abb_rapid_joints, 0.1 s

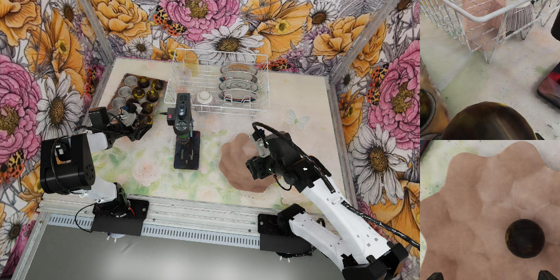R joints 34 50 45 -53 -3 3, 185 -170 157, 41 34 -85, 55 -83 -6, 69. L joints 19 86 28 14 54 35, 335 277 92, 66 -62 -41, -67 -74 4, 57. Camera -133 -23 895, 46 3 -89, 10 -99 2
T_ROB_R: MoveAbsJ [34.4,50.4,45.4,-53.0,-2.8,2.7], vmax, fine, tool0;
T_ROB_R: g_MoveTo 68.8;
T_ROB_L: MoveAbsJ [18.5,85.7,28.2,13.9,53.8,34.6], vmax, fine, tool0;
T_ROB_L: g_MoveTo 56.9;

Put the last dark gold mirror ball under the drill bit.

T_ROB_R: MoveAbsJ [33.2,50.2,44.1,-56.5,-0.5,0.6], vmax, fine, tool0;
T_ROB_R: g_MoveTo 69.5;
T_ROB_L: MoveAbsJ [19.1,85.4,28.5,14.2,53.3,34.6], vmax, fine, tool0;
T_ROB_L: g_MoveTo 55.0;
